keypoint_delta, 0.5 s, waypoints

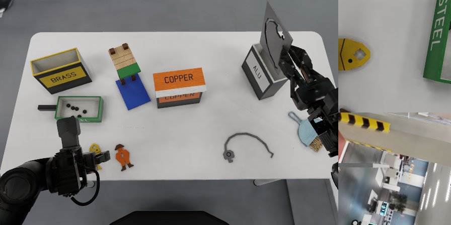R 312 552 399, -31 0 95, 92 -24 30, 4. L -241 813 165, -6 94 34, 98 0 19, 61. Camera 848, 1 93 37, 100 -1 0

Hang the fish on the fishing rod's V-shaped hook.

R500500500504499501496501499 L499512506504499502495499500
